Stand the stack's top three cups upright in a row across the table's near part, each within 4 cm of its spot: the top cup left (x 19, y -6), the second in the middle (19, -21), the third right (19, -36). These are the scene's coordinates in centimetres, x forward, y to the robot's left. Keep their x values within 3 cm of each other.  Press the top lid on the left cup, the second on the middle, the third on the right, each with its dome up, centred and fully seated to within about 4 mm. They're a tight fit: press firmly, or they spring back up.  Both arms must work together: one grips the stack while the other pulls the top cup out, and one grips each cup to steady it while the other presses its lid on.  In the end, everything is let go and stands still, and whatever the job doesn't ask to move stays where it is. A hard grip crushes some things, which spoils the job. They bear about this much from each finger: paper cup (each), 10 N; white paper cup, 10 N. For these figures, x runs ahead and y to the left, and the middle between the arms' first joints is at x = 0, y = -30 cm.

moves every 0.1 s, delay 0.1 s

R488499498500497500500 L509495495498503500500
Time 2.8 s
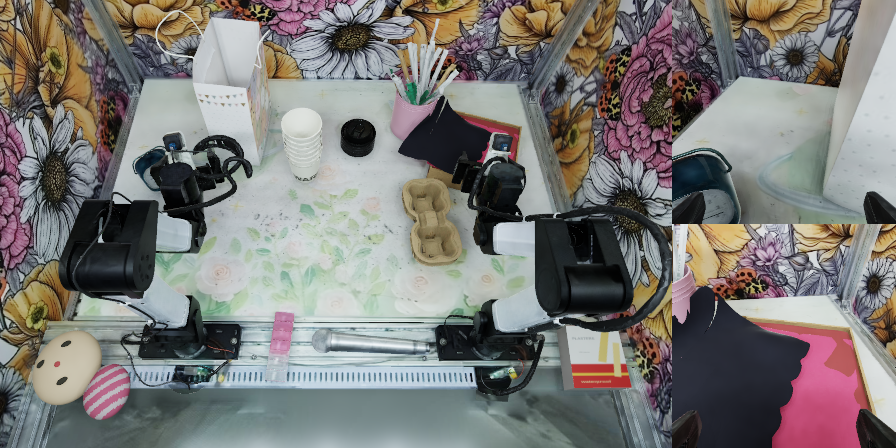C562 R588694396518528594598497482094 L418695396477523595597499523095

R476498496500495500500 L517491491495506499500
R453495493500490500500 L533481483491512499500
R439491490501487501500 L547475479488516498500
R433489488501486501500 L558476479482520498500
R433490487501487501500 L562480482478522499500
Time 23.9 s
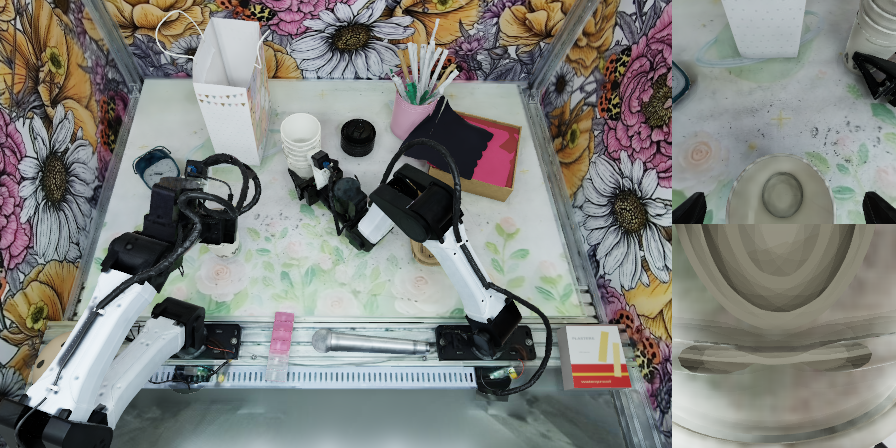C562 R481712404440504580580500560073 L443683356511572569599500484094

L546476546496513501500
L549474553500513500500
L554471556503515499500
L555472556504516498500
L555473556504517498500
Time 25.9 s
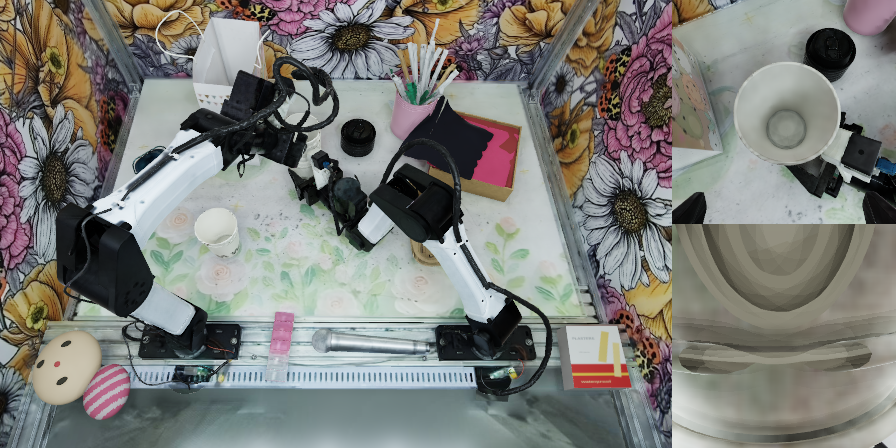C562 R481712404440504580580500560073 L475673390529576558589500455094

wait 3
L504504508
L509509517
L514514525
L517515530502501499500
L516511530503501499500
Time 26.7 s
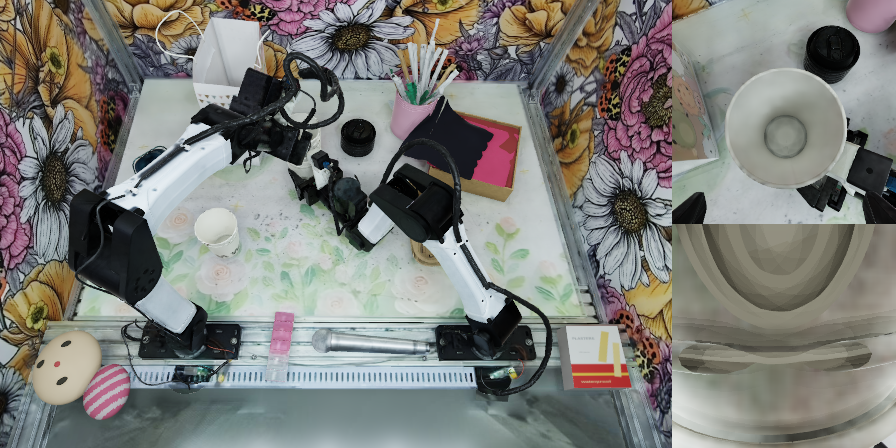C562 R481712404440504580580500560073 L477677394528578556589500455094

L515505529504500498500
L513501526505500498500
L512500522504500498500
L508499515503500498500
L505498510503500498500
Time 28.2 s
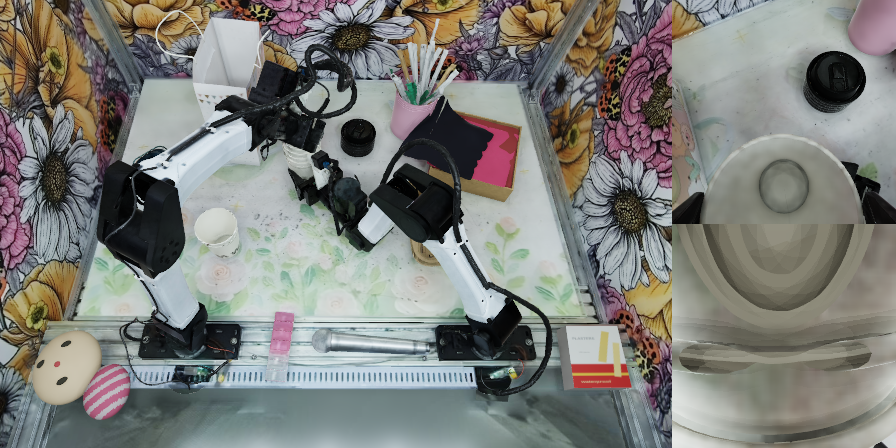C562 R481711404440504580580500560073 L483681405530576558589501454094

L499502499
L499502499
L500502499
L500502499
L500502499
L500502499
L499502499
L500502499
L499502499
L499502499
L499502499
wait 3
L500501500499500500495
L500501500500500500495
L500500500500500500495
L499500500500500500495
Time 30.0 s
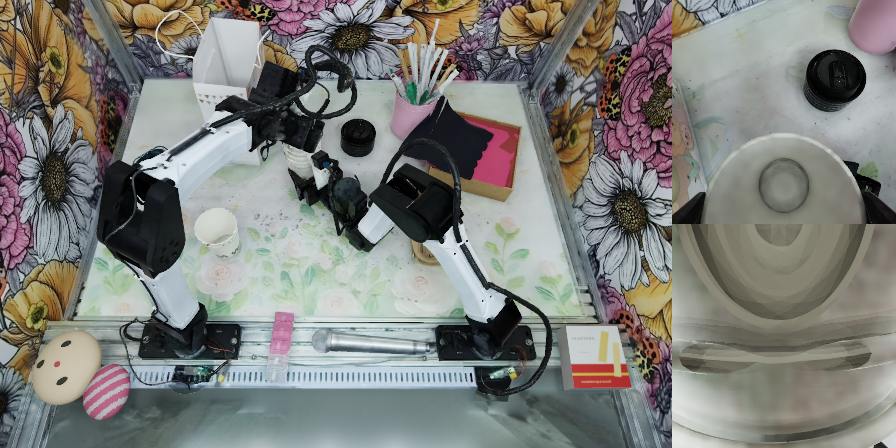C562 R481711404440504580580500560073 L483681405530576558589501454089

L500500500500500500495
hold
L500500500500500500508
hold
hold
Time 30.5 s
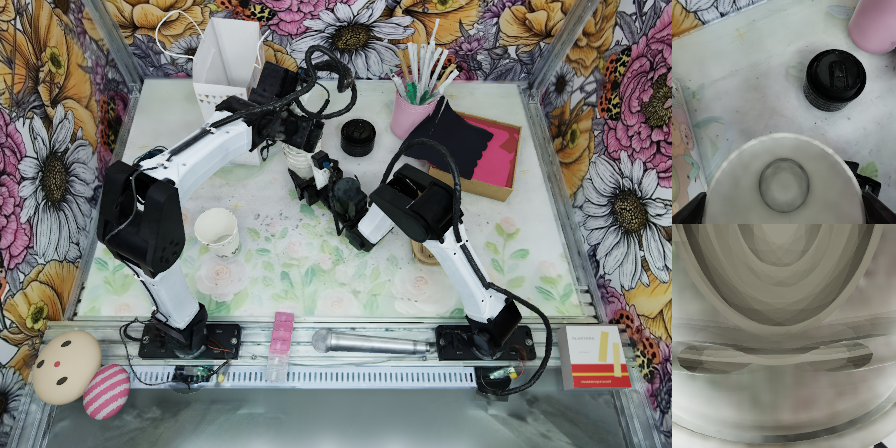C562 R481711404440504580580500560073 L483681404530576558589501454088

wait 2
L500489500
L500479500
L500463500
L500449501
L500448500
L498456498
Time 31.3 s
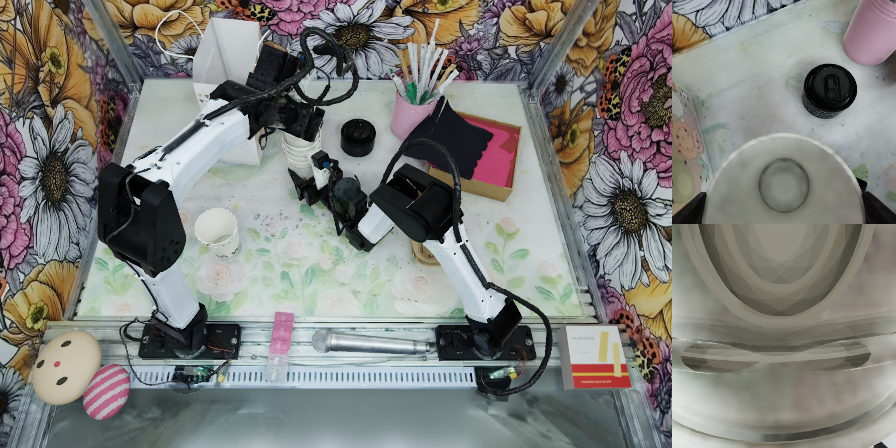C562 R482712404440504580580500560073 L484670405530575559589501454088

L498477496497500501500
L498492495496500501500
L497501495496500502500
L498500497
L500495500
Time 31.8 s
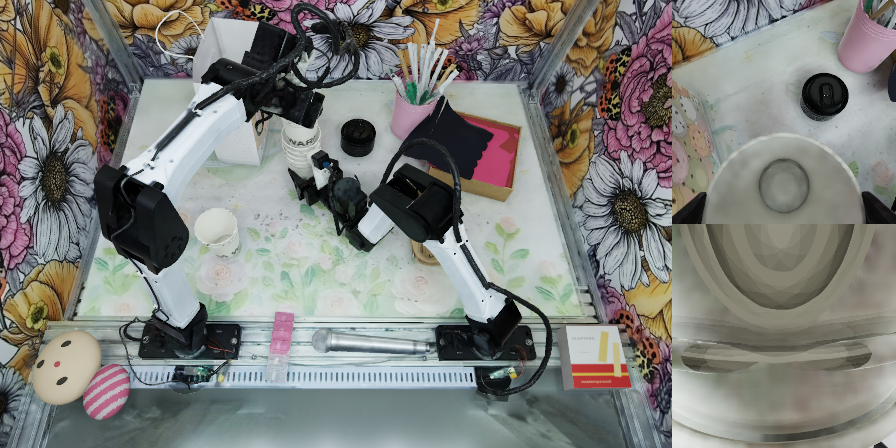C562 R482711404440504580580500560073 L483663405529576557589501454088

L500492501
L500492502
L500496501
hold
hold
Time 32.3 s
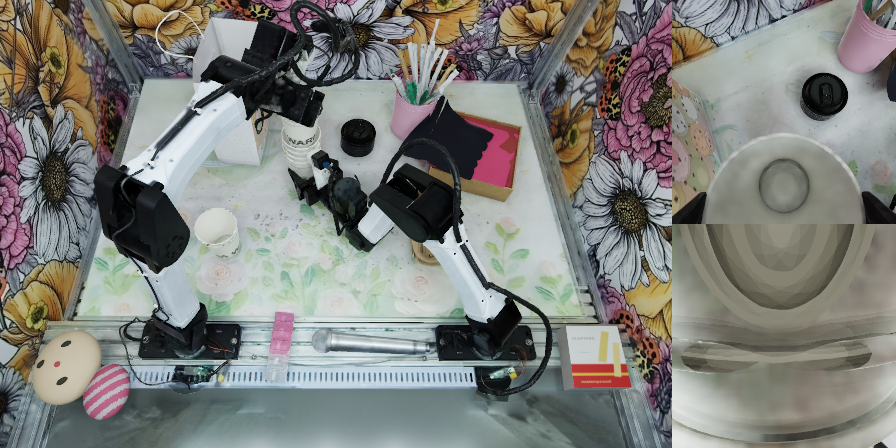C562 R482711404440504580580500560073 L483662405529576557589501454088

hold
L500489500
L500479500
L498470496
L494469489
L484484471497501501500
L475497456496502501500
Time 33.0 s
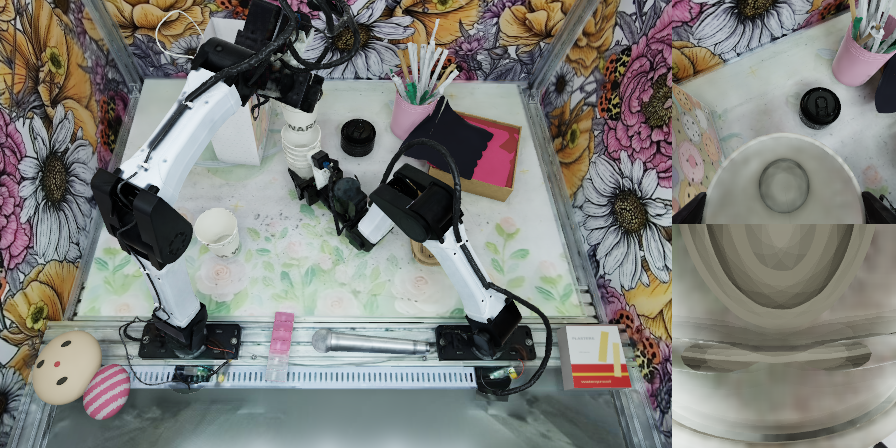C562 R482711404440504580580500560073 L483651405530574560589501454088

L469504443496503501500
L465497440499504500500
L467493442502503499500
L470498443502504499500
L482515442500504500500
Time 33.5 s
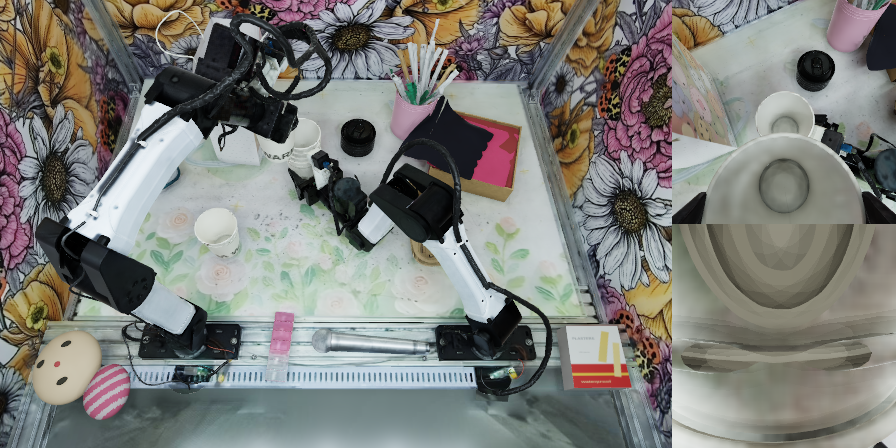C562 R482711404440504580580500560073 L471650381532576557587501450088

L491527442499504500500
L509541448499504500500
L524547457
L533549467502500498500
L535550474504497497500
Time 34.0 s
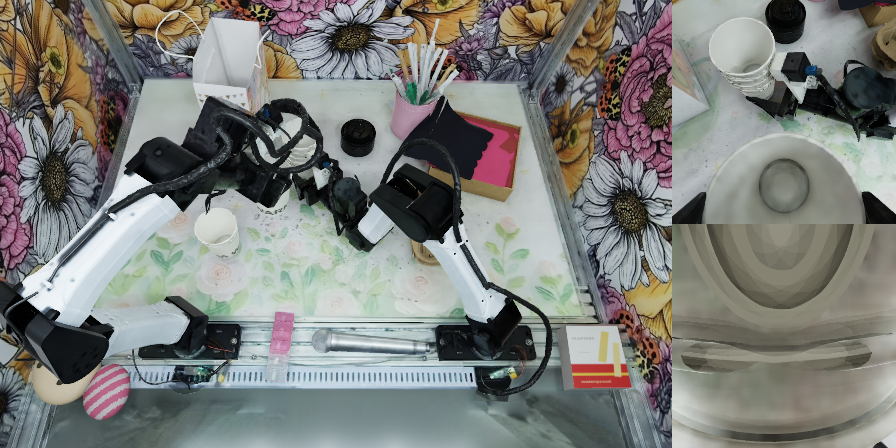C562 R482711404440504580580500560073 L473664359535579550582500442088

L528548484505494496500
L522546491506493495500
L512541501506492494500
L507538506507492494500
L504529509507494494500
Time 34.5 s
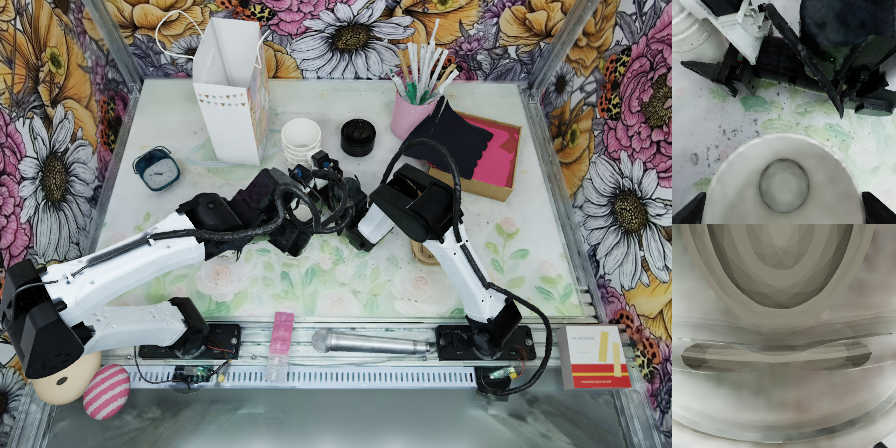C562 R482711404440504580580500560073 L481688349534581549581502441088

L504524509506495494500
L505515508505496494500
L504512507504497495500
L502507505504497497500
L500504504503497498500
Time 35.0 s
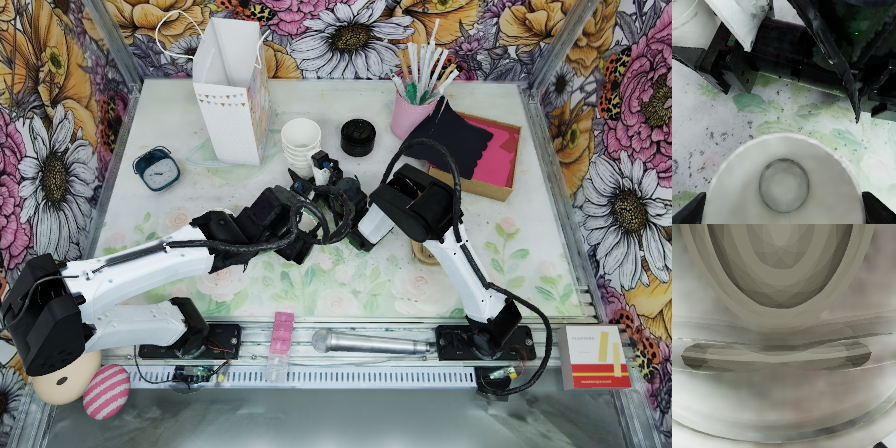C562 R482711404440504580580500560073 L482697350535578552582501443088

L499503503502498498500
L499503502502498499500
L498504501
L497504501
L497504500
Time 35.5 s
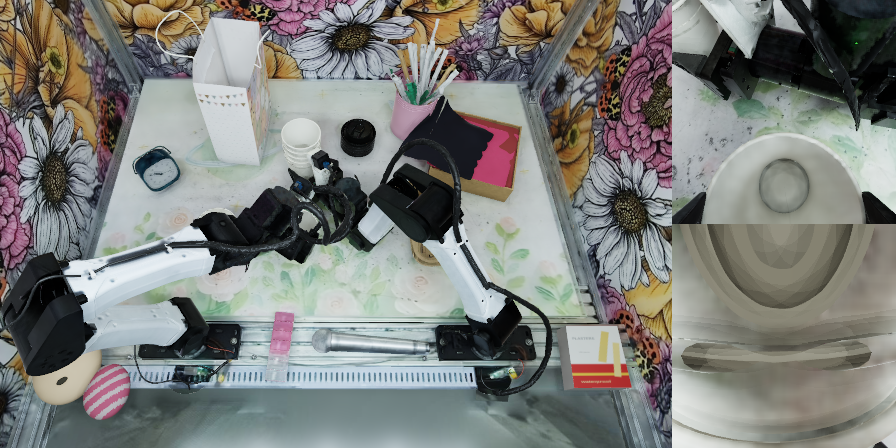C562 R482711404440504580580500560073 L483697351536576554583501444088

hold
hold
hold
hold
hold
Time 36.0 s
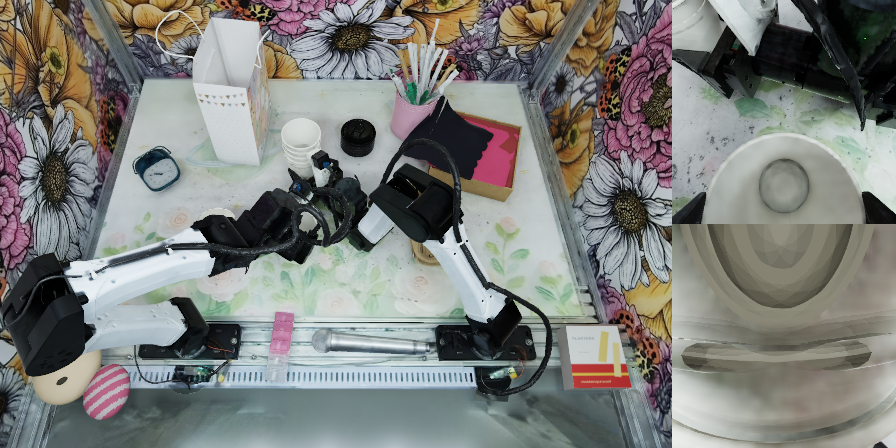C562 R482711404440504580580500560073 L482698351535576555583501445088

hold
L500500499500500500514
L500500499500500500506
L500500500500500500505
hold
hold
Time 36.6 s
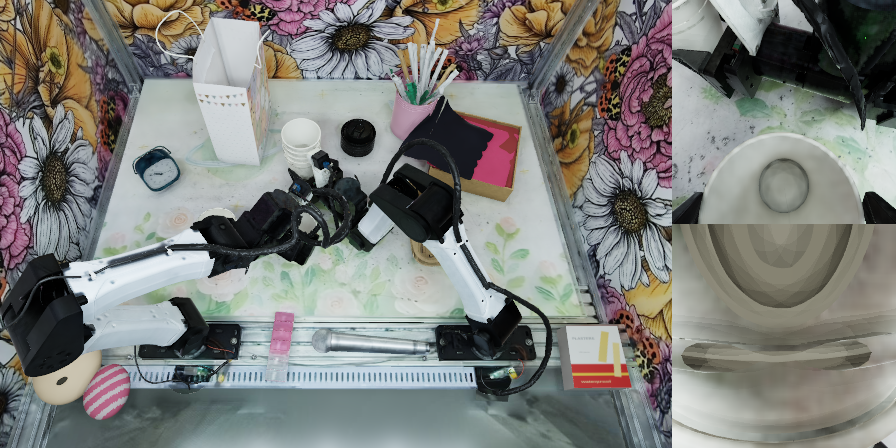C562 R482711404440504580580500560073 L482698351535576555583501445093

hold
L500490500
L500479500
L500467500
L502456502
L497460519499499500500
L491468535497497502500
L485480554496496503500
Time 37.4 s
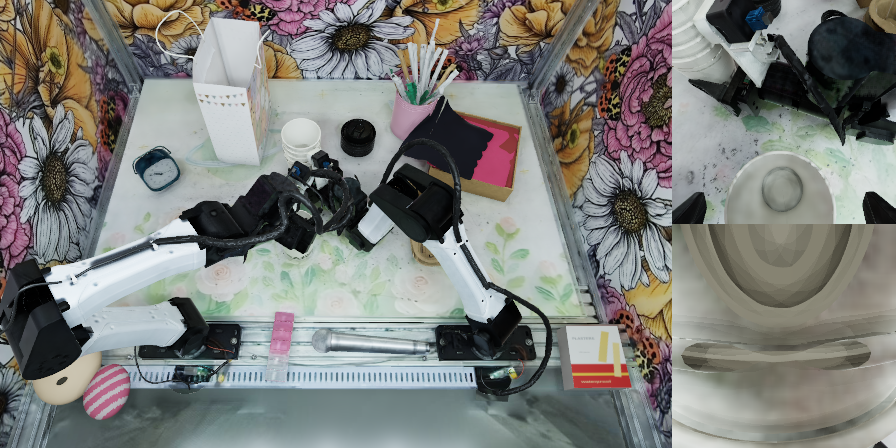C562 R482711404440504580580500560073 L483685355536574557584500446094

L486487562495498504500
L489488565496500503500
L492485565497501502500
L496486552498502500500
L498489539498503500500
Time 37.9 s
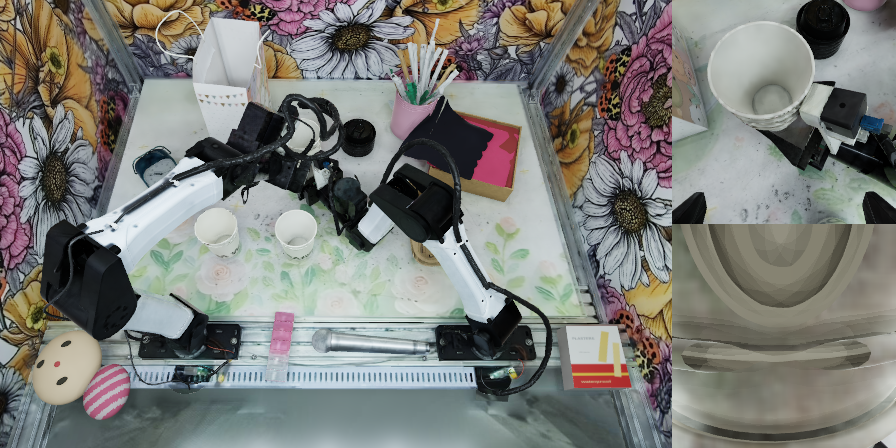C562 R482711404440504580580500560073 L476679382527577558590501457094

L500495519498504500500
L502497508498504500500
L502499501498504500500
L502499501498503500500
L502498502
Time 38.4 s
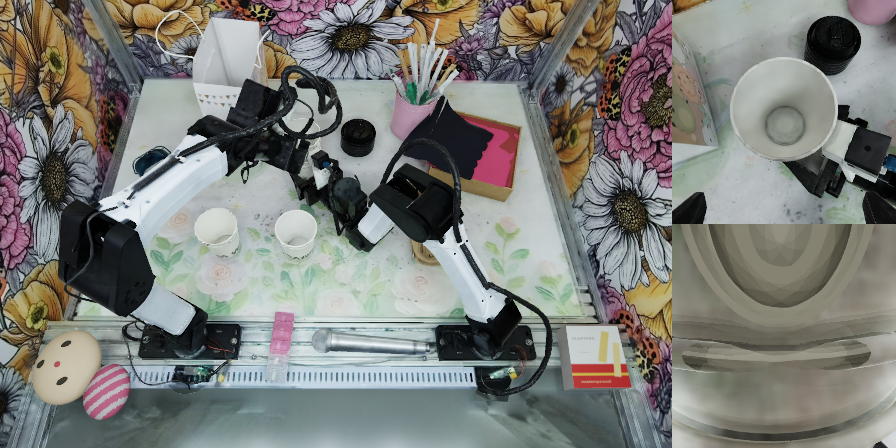C562 R482711404440504580580500560073 L476678389527578557590501456094

L502497503
L501498503
hold
hold
hold
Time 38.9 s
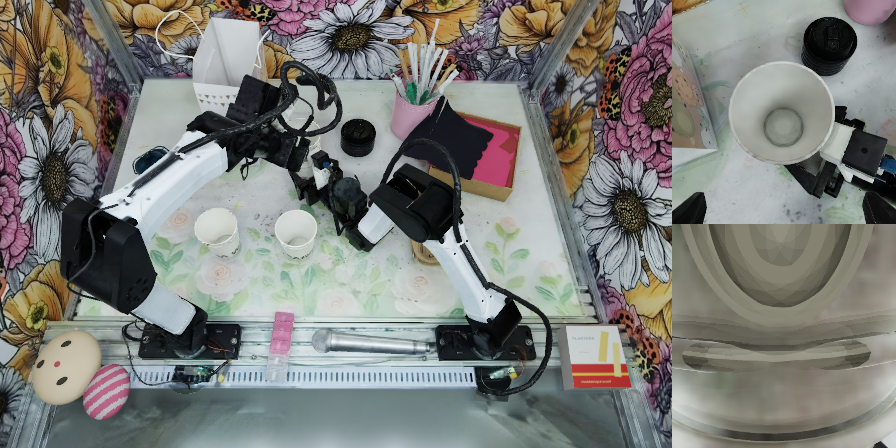C562 R482711404440504580580500560073 L476677389528578555589501454094

hold
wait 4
L504504509
L508509518
L511514527
L513516531
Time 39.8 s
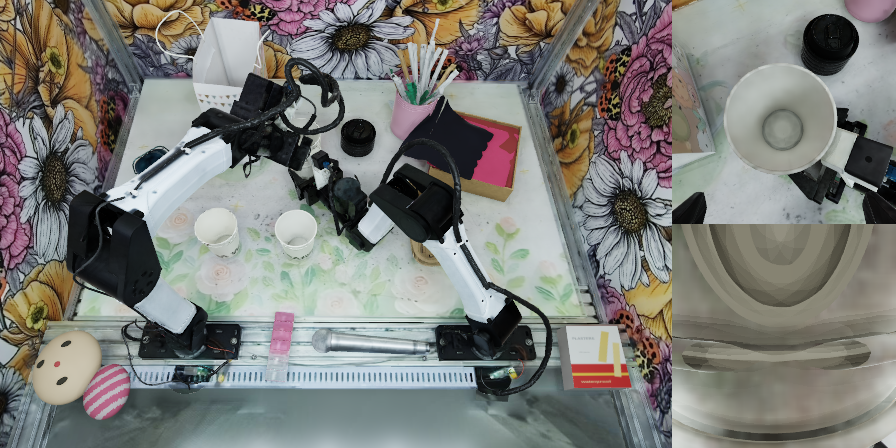C562 R482711404440504580580500560073 L477679392528580554589500454094

L514511531503500498500
L514506529504500498500
L513503524504500498500
L511503520503500498500
L508501513503500499500
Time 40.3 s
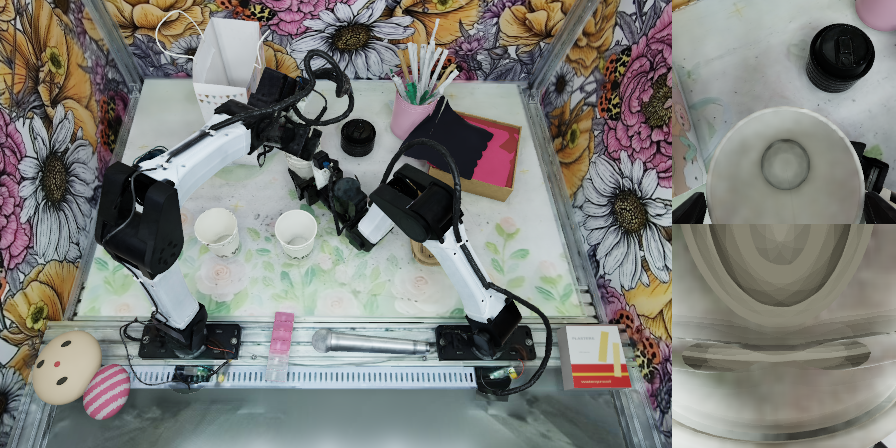C562 R482712404440504580580500560073 L481685402527580554589500454094

L505500508
L504498504
L503497504
L503497504
L503497504
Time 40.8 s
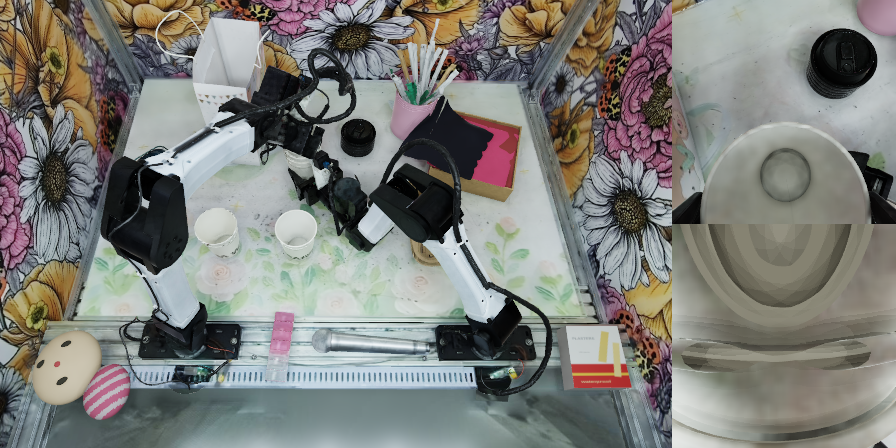C562 R482712404440504580580500560073 L482686404527579554589500454094

L503498503
L503499502
L502500501
hold
hold
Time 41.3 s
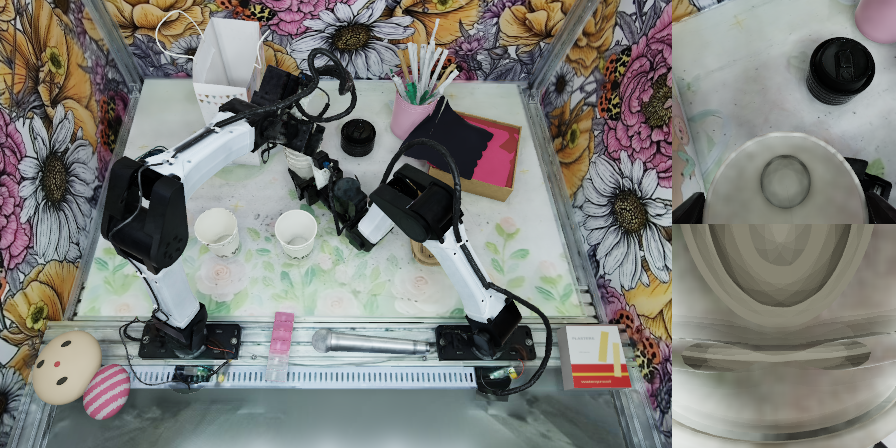C562 R482712404440504580580500560073 L483685405528578556589500454094

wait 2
L499500499499500500495
L499500499499500500495
L500500499500500500495
L500501499499500500495
L500501499499500500495
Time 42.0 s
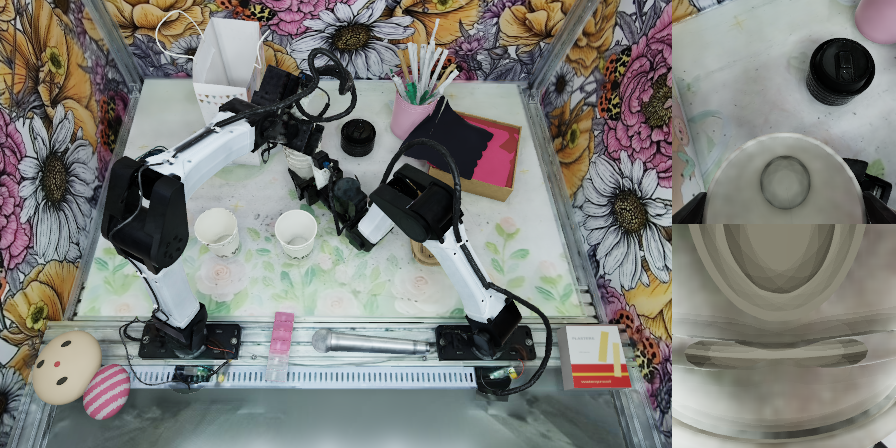C562 R482712404440504580580500560073 L483685405528578556589500454088

hold
L500501499500500500508
hold
hold
hold
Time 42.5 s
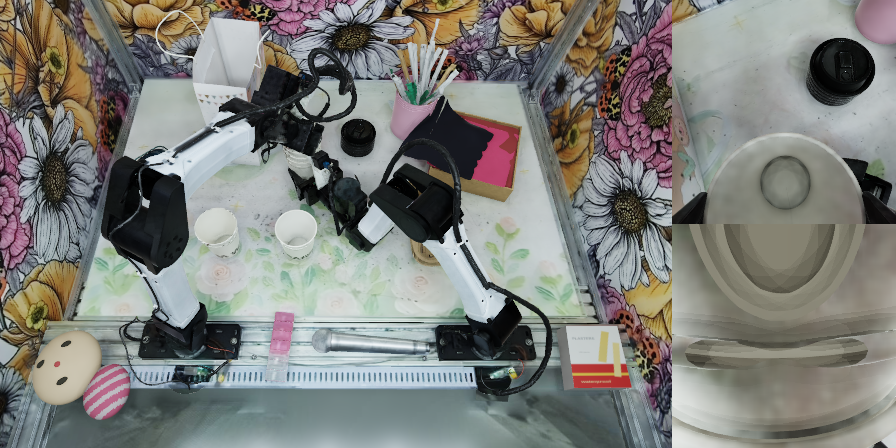C562 R482712404440504580580500560073 L483685405528578556589500454088

L499490499
L499479499
L500464499
L500453499
L499454497
L497461496
L497481494496500502500
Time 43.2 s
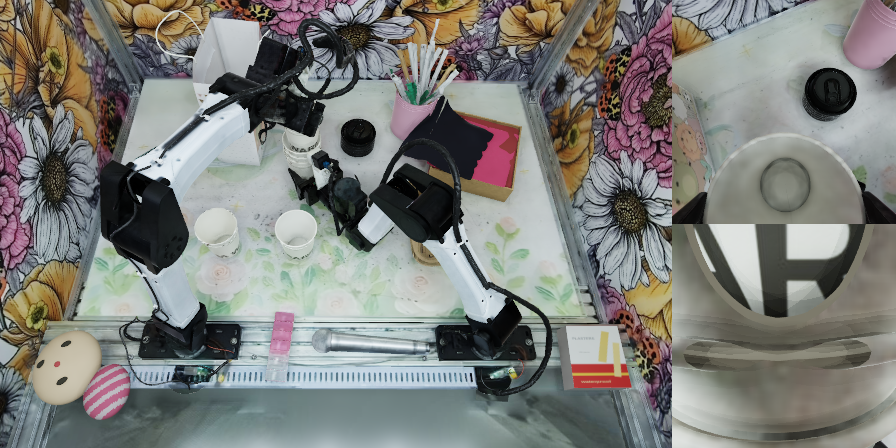C562 R482711404440503580580500560073 L484668406530575559589500454088

L497499493495500502500
L497509493494500503500
L497510494495500502500
L498506496497500501500
L499502498
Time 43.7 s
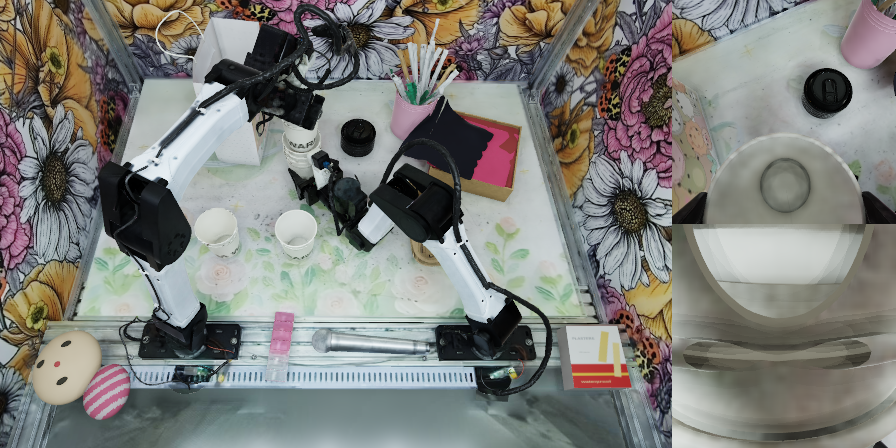C562 R482711404440503580580500560073 L483666405528578556589500454088

hold
hold
hold
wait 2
L500489499
L500479499
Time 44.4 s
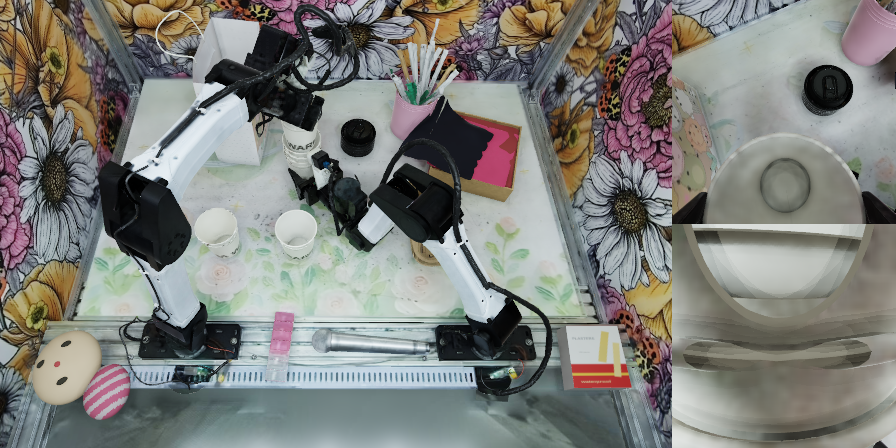C562 R482711404440503580580500560073 L483666405528578555589500454088

R500500500500500500522 L500470497
R500500500500500500522 L500469495500501500500
R506497491496500497513 L497483486498503501500
R513494482492500494500 L496495481497504502500
R522489472486500490500 L495504476496505502500
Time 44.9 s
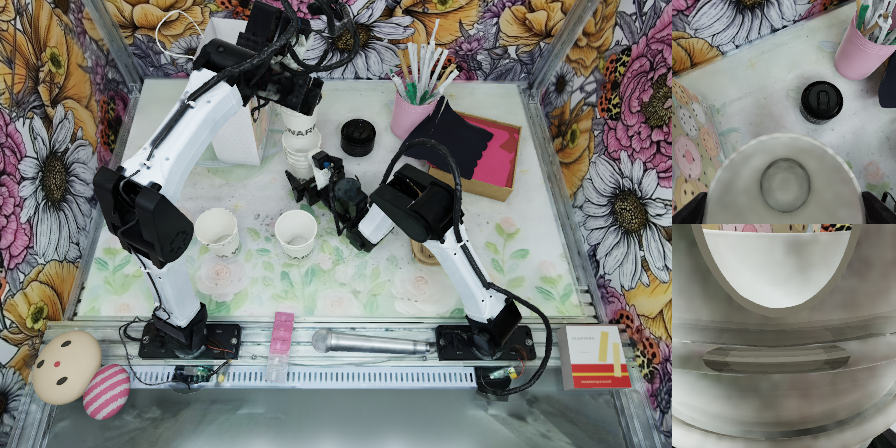C562 R483711403440505580580500560094 L483655405529576557589500454088

R525483469483501488500 L495500474498506501500
R532481473478503485500 L495494473500507500500
R539485479474505482500 L496490474502507499500
R548492491469507478500 L497492474502507500500
R554501498465509476500 L497494475502507500500
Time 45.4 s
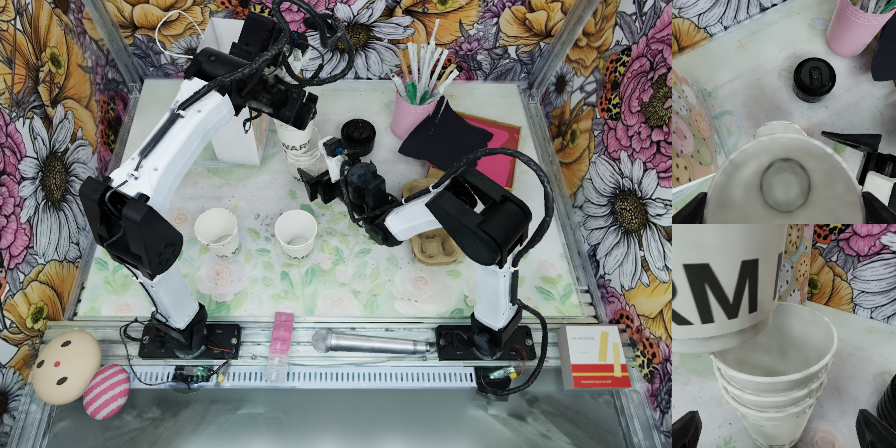C562 R492693393442522578581501559094 L481656396531579553586500449088

R555515513464509475495 L499496473502508500500
R549524520465508477495 L500497471502508499500
R542534522467505479500 L504498467502510499500
R536538522469504482500 L508497464503511499500
R531541523471503484500 L518502460503512499500
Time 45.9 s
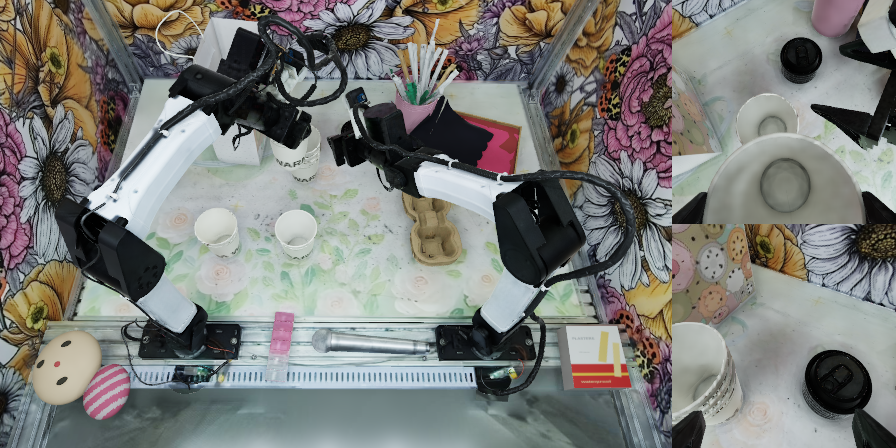C562 R509683406459552575588500548090 L479657386534580549582500443088

R529538523473502485500 L527507457503512498500
R526532519476501487500 L542515459503512498500
R523526516479501489500 L551521464503510498500
R516524503483500492500 L558524469504507497500
R510525494486499494500 L559525472504505497500
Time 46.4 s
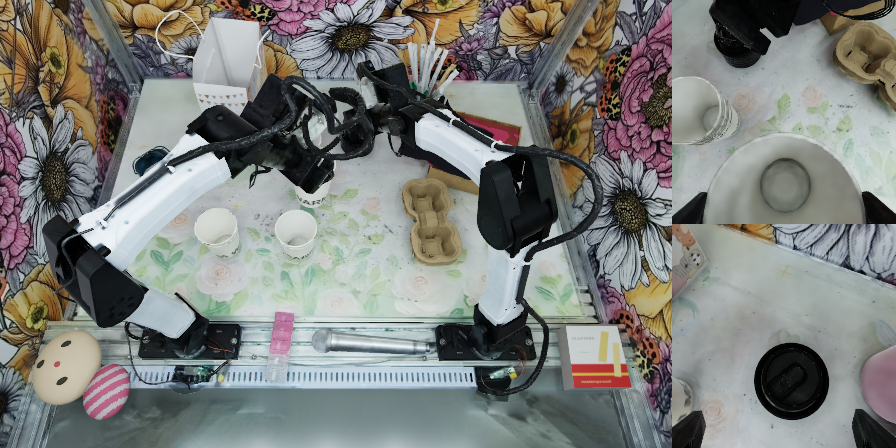C562 R518687420470571564590500543089 L494664366543581540569499428088

R506524488489498495500 L560525475505504496500
R504520491491499496500 L561527477504503496500
R503518494493499497500 L555534481504502497500
R503516495493499497500 L549538484503501497500
R502514496495499498500 L531542493503499497500
